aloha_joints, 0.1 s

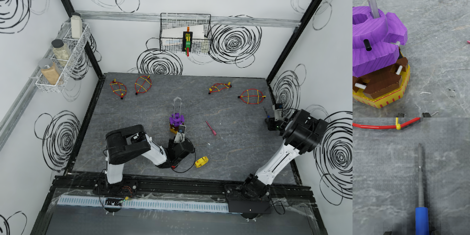R joints -38 119 58 8 -33 -35, 415 -505 14, 74 13 -66, 15 -99 -3, 35. L joints -67 109 36 33 -47 -31, 263 4 55, 89 -18 -42, -19 -98 0, 16. Camera -197 24 930, 55 1 -84, 4 -100 1
[-1.167, 1.894, 0.633, 0.571, -0.828, -0.547, 0.18, -0.663, 2.071, 1.021, 0.134, -0.576, -0.604, 0.39]

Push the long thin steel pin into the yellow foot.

[-1.167, 1.894, 0.633, 0.571, -0.828, -0.547, 0.17, -0.660, 2.082, 1.048, 0.119, -0.546, -0.614, 0.38]
